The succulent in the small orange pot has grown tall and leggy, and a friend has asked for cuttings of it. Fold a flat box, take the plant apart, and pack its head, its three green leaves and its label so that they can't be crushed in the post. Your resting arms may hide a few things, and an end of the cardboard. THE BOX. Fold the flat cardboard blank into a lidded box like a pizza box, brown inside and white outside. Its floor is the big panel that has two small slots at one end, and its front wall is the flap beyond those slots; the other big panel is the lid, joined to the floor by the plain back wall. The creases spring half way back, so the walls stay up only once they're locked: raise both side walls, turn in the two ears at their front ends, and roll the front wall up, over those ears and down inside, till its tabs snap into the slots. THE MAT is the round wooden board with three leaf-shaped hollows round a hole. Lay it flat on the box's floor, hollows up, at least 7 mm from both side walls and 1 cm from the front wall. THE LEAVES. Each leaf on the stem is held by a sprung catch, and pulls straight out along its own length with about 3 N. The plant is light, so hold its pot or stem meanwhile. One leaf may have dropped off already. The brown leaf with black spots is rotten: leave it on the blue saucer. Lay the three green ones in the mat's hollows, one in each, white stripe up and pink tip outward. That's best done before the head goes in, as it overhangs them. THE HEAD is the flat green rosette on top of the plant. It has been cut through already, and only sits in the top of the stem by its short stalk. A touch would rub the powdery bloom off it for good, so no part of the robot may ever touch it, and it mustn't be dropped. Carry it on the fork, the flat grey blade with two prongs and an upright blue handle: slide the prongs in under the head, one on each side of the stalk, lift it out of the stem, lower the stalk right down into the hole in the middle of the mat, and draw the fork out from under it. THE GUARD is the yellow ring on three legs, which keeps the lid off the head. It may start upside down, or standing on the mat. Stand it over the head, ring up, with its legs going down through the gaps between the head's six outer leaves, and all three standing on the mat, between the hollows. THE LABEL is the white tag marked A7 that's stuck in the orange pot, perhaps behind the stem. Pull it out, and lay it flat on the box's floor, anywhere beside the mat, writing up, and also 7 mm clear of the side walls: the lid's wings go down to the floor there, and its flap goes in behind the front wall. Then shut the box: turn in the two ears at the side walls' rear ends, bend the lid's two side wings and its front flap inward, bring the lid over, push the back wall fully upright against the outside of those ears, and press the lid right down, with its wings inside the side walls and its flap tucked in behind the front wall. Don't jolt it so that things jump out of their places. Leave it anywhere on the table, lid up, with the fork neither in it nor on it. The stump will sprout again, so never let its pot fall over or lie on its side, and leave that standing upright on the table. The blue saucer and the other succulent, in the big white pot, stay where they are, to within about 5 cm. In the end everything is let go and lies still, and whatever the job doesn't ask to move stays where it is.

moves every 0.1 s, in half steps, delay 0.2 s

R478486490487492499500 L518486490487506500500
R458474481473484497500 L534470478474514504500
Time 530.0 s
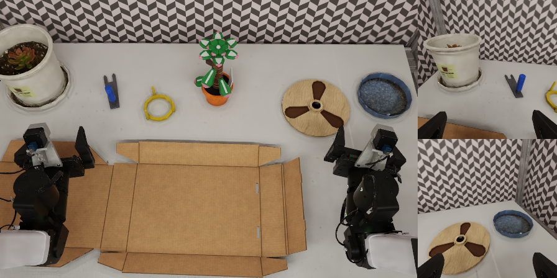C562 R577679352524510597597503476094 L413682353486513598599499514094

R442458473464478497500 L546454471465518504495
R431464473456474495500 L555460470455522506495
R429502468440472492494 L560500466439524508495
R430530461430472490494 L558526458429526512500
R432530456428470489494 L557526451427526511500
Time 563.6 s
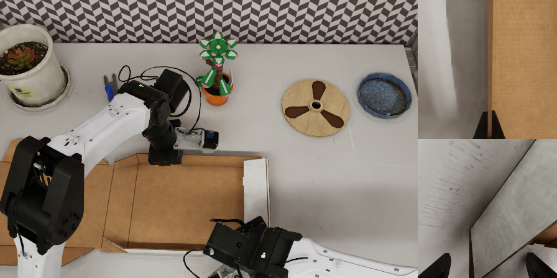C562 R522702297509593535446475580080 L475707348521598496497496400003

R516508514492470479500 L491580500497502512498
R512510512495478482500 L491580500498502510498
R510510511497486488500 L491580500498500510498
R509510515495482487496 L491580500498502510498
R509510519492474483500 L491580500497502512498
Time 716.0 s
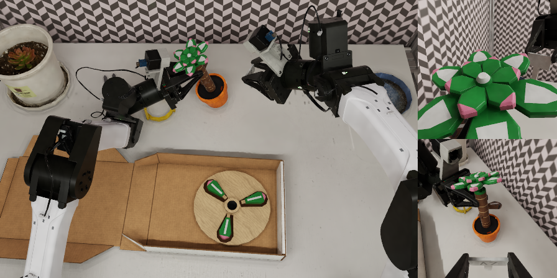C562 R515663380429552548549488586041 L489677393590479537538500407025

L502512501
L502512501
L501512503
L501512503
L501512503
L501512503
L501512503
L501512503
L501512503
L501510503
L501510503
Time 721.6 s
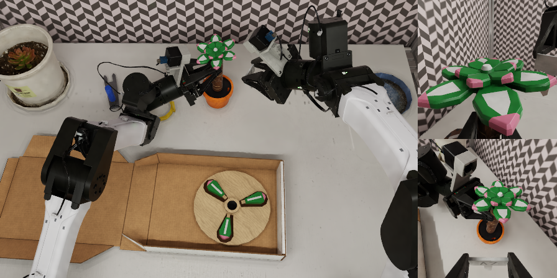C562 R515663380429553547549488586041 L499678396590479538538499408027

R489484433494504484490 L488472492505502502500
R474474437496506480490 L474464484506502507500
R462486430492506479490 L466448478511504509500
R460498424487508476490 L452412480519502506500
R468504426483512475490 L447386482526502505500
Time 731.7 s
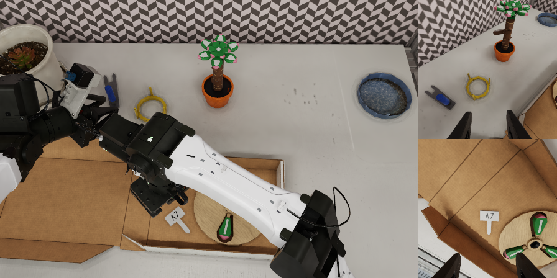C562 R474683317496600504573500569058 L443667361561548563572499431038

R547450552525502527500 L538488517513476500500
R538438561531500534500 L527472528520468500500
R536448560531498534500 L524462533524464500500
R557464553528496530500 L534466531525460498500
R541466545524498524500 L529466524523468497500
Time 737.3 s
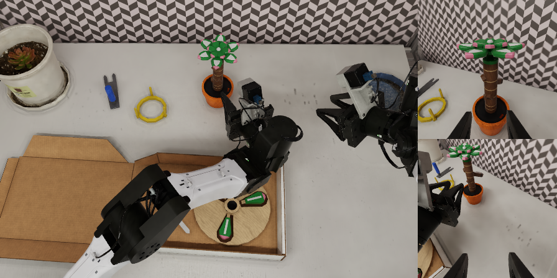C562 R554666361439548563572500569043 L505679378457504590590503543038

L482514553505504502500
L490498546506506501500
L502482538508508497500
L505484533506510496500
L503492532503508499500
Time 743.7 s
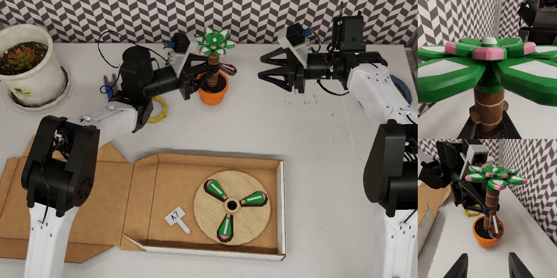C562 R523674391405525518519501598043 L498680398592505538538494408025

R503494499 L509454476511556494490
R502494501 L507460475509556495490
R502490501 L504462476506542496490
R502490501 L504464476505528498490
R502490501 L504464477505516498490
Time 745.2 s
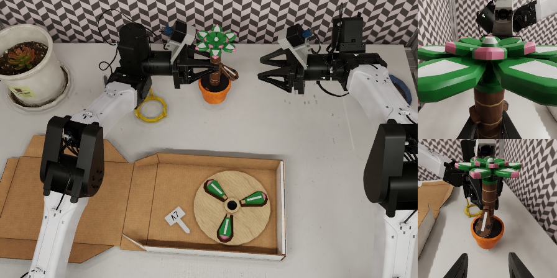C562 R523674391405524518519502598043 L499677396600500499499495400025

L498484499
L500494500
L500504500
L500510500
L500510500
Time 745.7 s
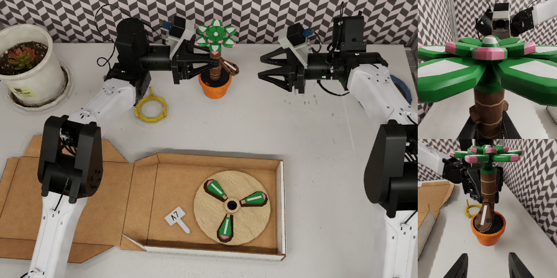C562 R523673391405524518519501598043 L499672396600499499499499400025

L500510500
L500510500
L500510500
L500510500
L500510500
L500510500
L500510500
R475508497500516500500 L500510500
R448514494500532500500 L500508500
R427512497501538498500 L500506500
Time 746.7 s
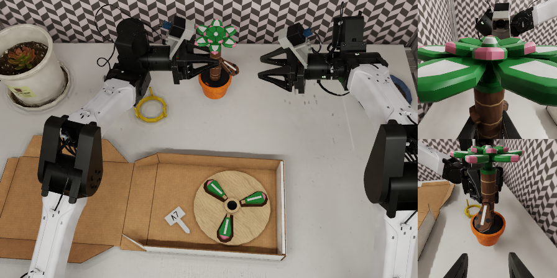C562 R523673391405524519520501598043 L499672396600499499499498400025

R418490522511536501500 L499504502
R432478544514528502500
R453482549510522502500
R477490540505516502500
R487498529504510502500 L502502501
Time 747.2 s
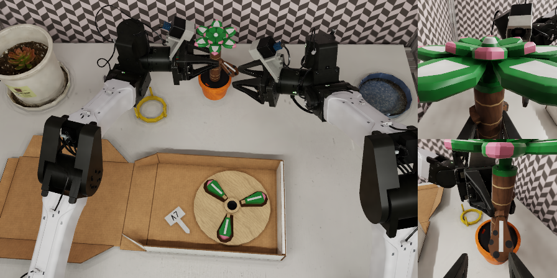C562 R509676387409526532534502594043 L499673396600499499499498400025

R491508520502506501500 L502502501
R495514515
R493516515500504500476
R494516513500502500476
R493516510498502499487
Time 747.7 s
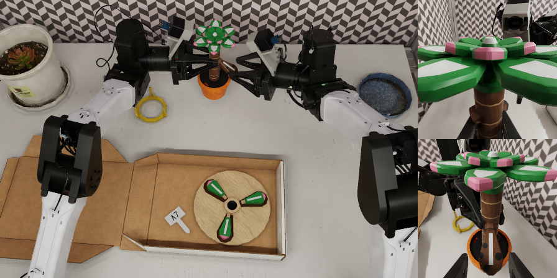C562 R508673390410524537538500592037 L499673396600499499499498400025

R494518508
R497518503
R499514502
R511516494
R522522490
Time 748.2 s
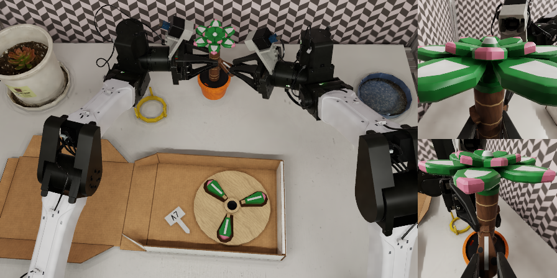C562 R507674392411524538539500592019 L499673396600499499499497400025

R522522490
R529526485
R531528481
R534528478
R527520479
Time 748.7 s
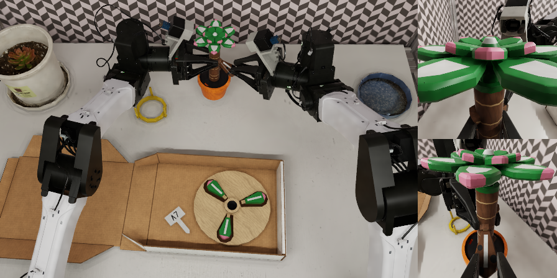C562 R508675392411523539540499592019 L499673396600499499499497400025

R523514479 L503496499
R521508479
R523504479
R523500478 L501506498
R524492480 L498506499
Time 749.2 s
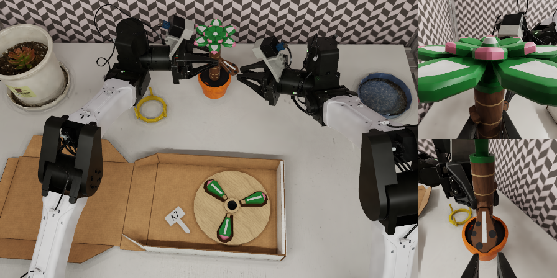C562 R512680391411525539541502591019 L499672396600498499499498400025

R518486484506496501500 L498506499
R514480484506494501500 L498506499
R509478484506494501500 L498506499
R509478484506494501500 L498506499
R508478486506496501500 L498504499
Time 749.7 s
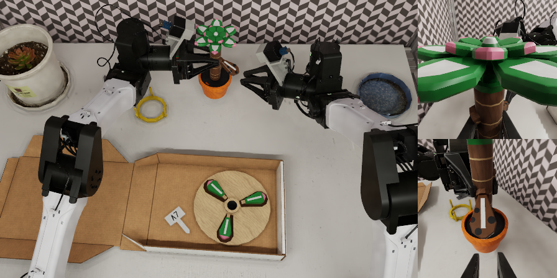C562 R514682390412526539541503591019 L499672396600498499499498400025

R508478486505496502500
R508478488
R506474492506498501500 L499496502
R502476496506498501500 L499496502
R499484497 L499496502
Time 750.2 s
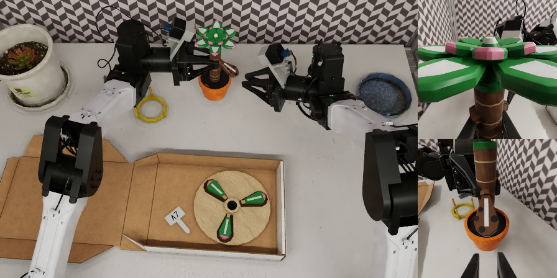C562 R515682388411526538540503592019 L499673396600499499499497400025

L499496502
R500508500 L499496502
R500508500 L499496502
R500508500 L499496502
R500508500 L499496502
R500508500 L499496502
R500508500 L499496502
R499508502 L499496502
R500508500
R500508500
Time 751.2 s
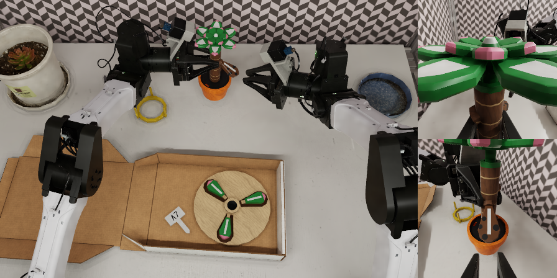C562 R515678388410524537539500592019 L499673396600499499499497400025

R500508500
R500508500
R501506503
R501506503
R501506503
R499506502
R499504502
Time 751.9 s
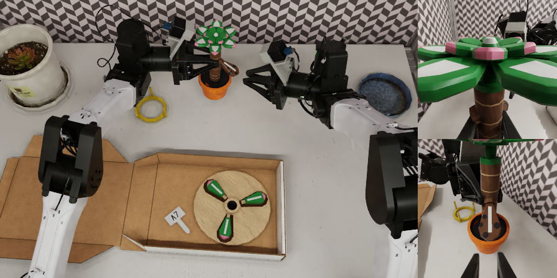C562 R515679388410524537539500592019 L499673396600499499499498400025

R501504503500500500526
R501504503500500500526
R501504503500500500515
R499504502
hold
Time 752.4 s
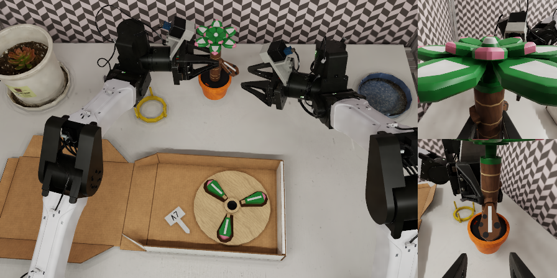C562 R515679388410524537539500592045 L499673396600499499499498400025

hold
R488492508500502500500
R479486512
R480486515
R475484515
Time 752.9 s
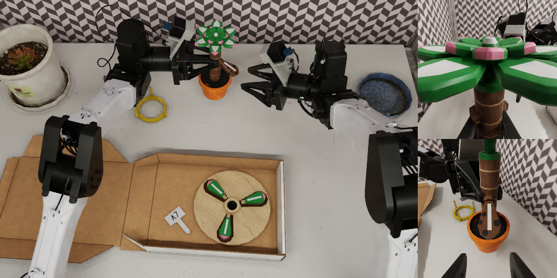C562 R515680388411525538539501592046 L499673396600499499499498400025

R473488512
R472490509
R480492506
R480492506
R481490507
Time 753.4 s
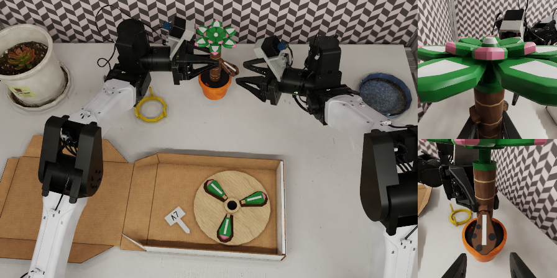C562 R512678391411525538539500592046 L499673396600499499499498400025

R476490509
R477488507
R482490505
R488492503
R492494503
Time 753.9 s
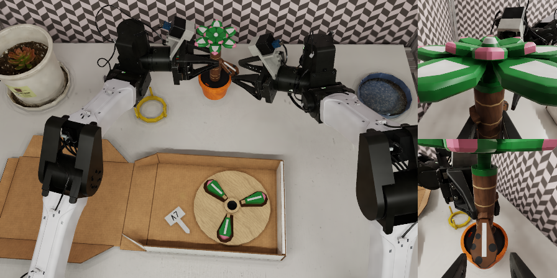C562 R509678392411525538540500592046 L499673396600499499499498400025

R492492503
R493494501
R494494499
R496498498
hold
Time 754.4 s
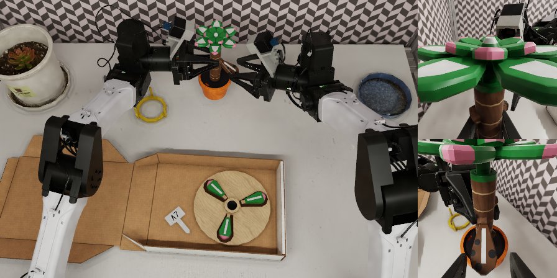C562 R508677392411525539540500592046 L499673396600499499499498400025

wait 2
R498498499
R497496501
R496496500
R494494499
R494496499
R496496498
R498496499502502501471
R500496500502502501471
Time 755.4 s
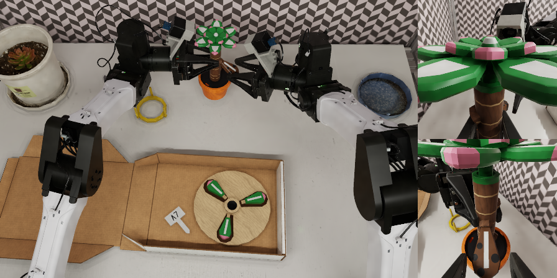C562 R507677392411525538540501592046 L499673396600499499499498400025

R500496500502500501484
R500496500503500499490
R500496500503500499490
R500496500503500499490
R500496500
R500496500
R500496500
R500496500
hold
hold
R500496500
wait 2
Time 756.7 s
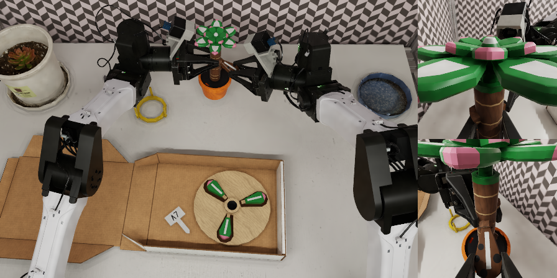C562 R507677392411525539540501592027 L499673396600499499499498400025

R500496500
R500496500
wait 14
R509502495
R518506490
R525510487
R533516484
R533518484
R533520484 L498500504
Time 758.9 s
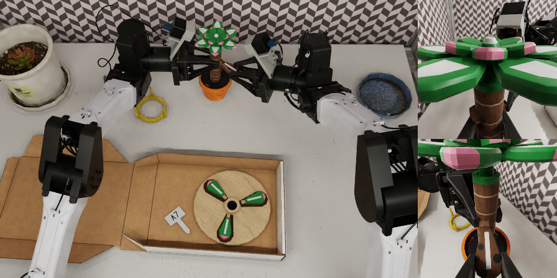C562 R508677391412526539541500591027 L500673395600499497497498400025

R533520486 L496500505
R528518486 L496500505
R524512487 L497500503
R522508486503496503490 L497500503
R519504487503496503490
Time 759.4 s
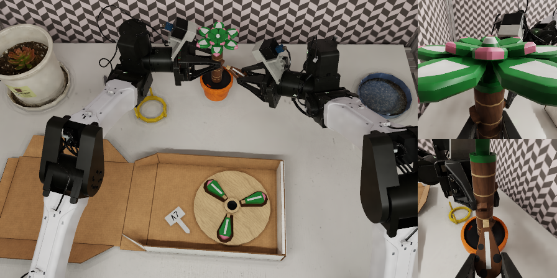C562 R512680390412527540542501591027 L500673395600499497497497400025

R514500489505494504490
R510496492505494504490
R509496491503494503490
R509498491503496503490
R508498493502496505490
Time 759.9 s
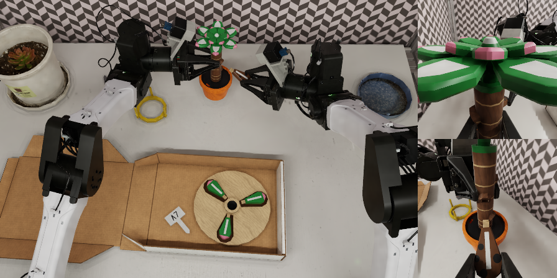C562 R514681389412527540542501591027 L500673395600499498498498400025

R507500494
R503500497
hold
R499504497
R499506497
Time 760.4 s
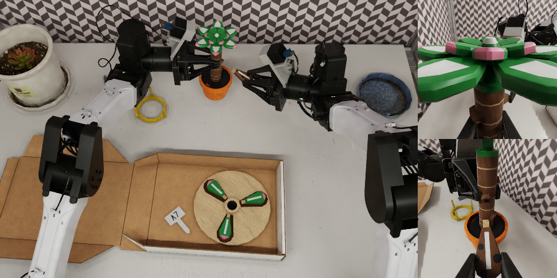C562 R515680388411524539540499592027 L500673395600499498498498400025

R500504500
R500504500
hold
hold
R519496493492500483490 L501516498
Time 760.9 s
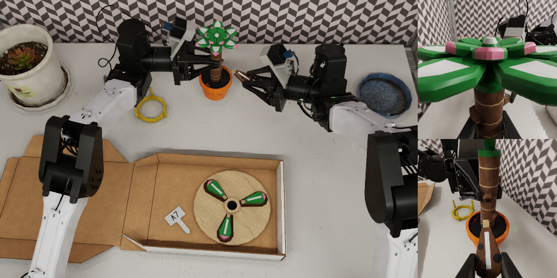C562 R515680388411524538539500592027 L500673395600499498498498400025

R535490485485500469490 L501530498
R554480483482502457490 L501544498
R567470482485504451490 L501560498
R582484478480514451490 L500554500
R593510474472522454490 L500542500
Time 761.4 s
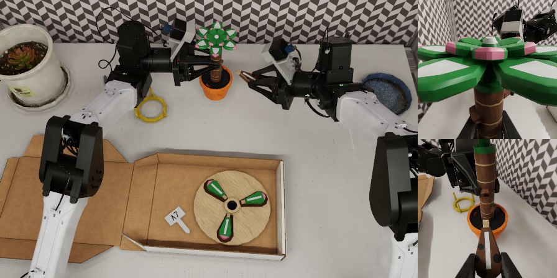C562 R520678387414536537540501592027 L500674395600498498498500400025

R599530479468532464490 L500530500
R603532492473540472490 L501526498
R600524502479546479490 L501530498
R599518505482550485490 L501538498
R597516509483552488490 L501544498
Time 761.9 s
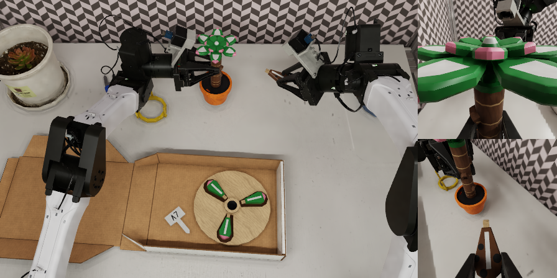C562 R537677386431557544555503583027 L500678395600498498498499400025

R596514515487554490490 L501544498
R598514521487556490490 L501536498
R598512521489556491490 L501528498
R600510521489556491490 L499522497
R602508518491556491490 L499520497
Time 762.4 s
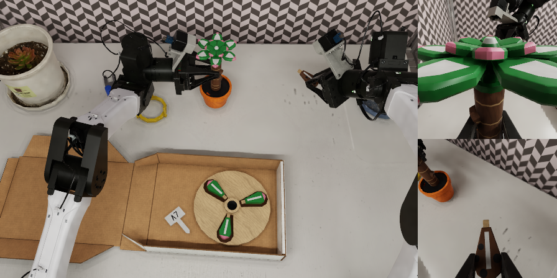C562 R555680387450566556578506562027 L500682395600498498498499400025

R602508518491556491490 L501518498
R602506518491556491490 L500514500
R602506518489556491490 L500512500497500501514
R604506519490556489490 L500512500497500501514
R605506521490556489490 L471502500496500505511
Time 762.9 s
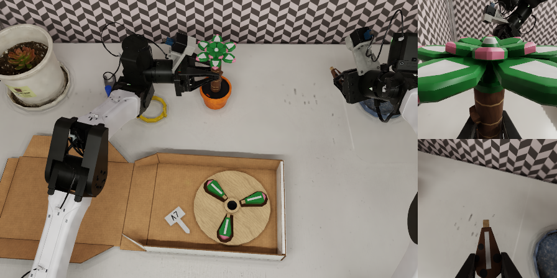C562 R573683389473572564594507532027 L500683395600498498498499400026

R603514520489556491490 L443494500497500507500
R577524513488544492490 L442492502495500506500
R577538509483544494490 L427460502501500507500
R582542509481546494490 L424426498508502506500
R570534510485536495490 L446420489509506504500
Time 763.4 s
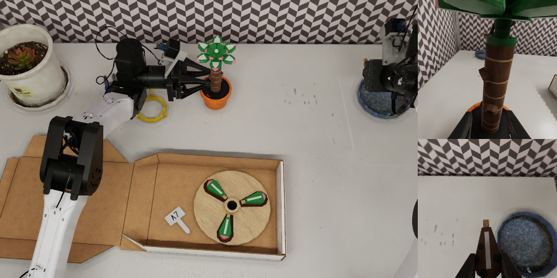C562 R589680392496574567600503502027 L493690396600502500501494400037

R578540507485540493490 L443414485508502506500
R583548505484544493490 L437422480504498506500
R567546507485536493490 L453438478
R549570503487526494490 L457430478498490505500
R530592496489516495490 L468426479496480505500
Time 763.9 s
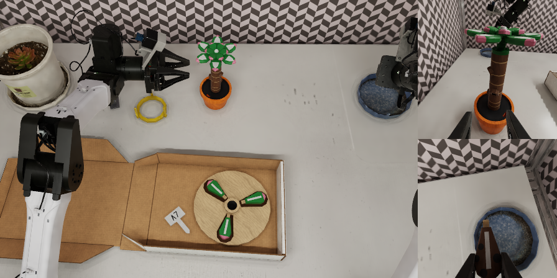C562 R601683394511577563598502480027 L480683397600506504504496400037

R521598498491512496490 L477424478493476506500
R516586499491508496490 L475404487497466507500
R514560502493506497490 L467390496500458509500
R513534506496504494490 L458386496498452510500
R515524507498504495490 L452386498498448510500
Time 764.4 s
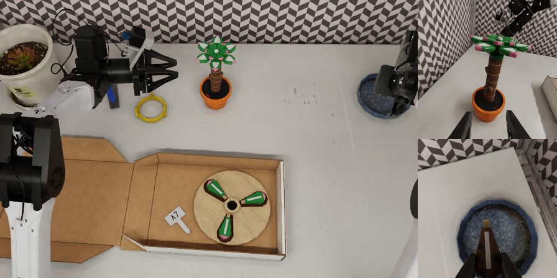C562 R604693393516580558596500473027 L475678393598512516518489402037

R514526504496504494490 L452394498495446511500
R513528501495504496490 L453404496491444509500
R511526501495504496490 L452418494489444510500
R507520499 L451428491487444509500
R504508500 L452444489484444510500
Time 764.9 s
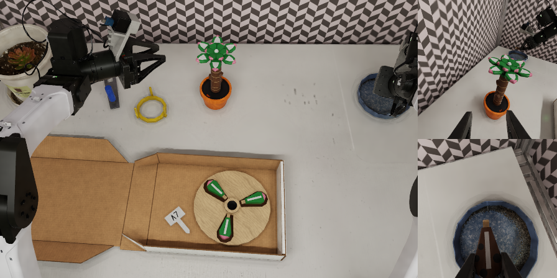C562 R605695394518579558596499471027 L467662392587520545547489413037

L453454487484444510500
L455468484482444510500
L456478480484446510500
L457492478484446510500
L454498479487444509500
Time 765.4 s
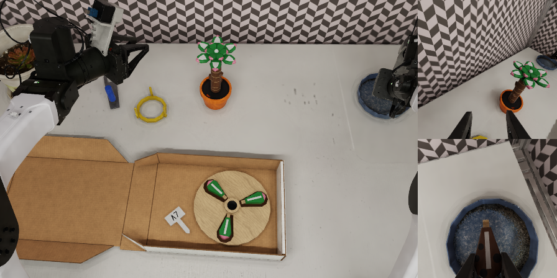C562 R606697394520580557595497470027 L457656391566531569574487434037

L453510478487444509500
L451516478489442510500
L448522479489442510500
L446526478491442511500
L446528478491442509500
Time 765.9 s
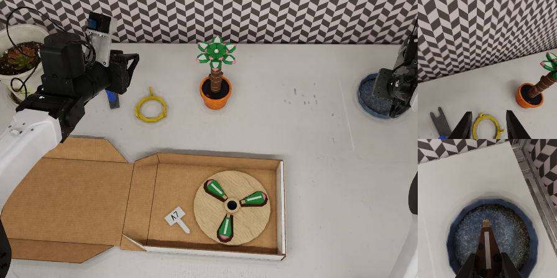C562 R606697394520580557595497470027 L450662388538544581592488463037

L445530477493442510500
L445528477495442511500
L444528479496442509500
L445536481496442509500
L448544483494446508500
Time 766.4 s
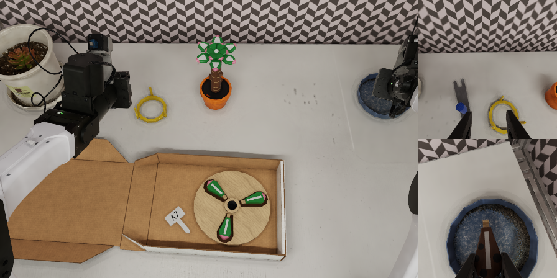C562 R606697394520580557595497470027 L442674384507554584600495495037

L458546485492456507500
L468546488495468506500
L477538492498480505500
L485532495498486504500
L491524500502490501500
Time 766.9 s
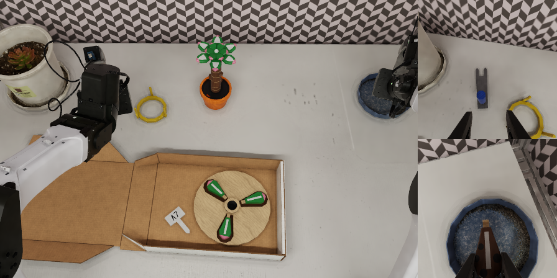C562 R606697394520580557595497470027 L435683382483557581598500520037

L495514502503492499500
L495510502504494500500
L495510502504494500500
L493512501502494501500
L494512499502494501500
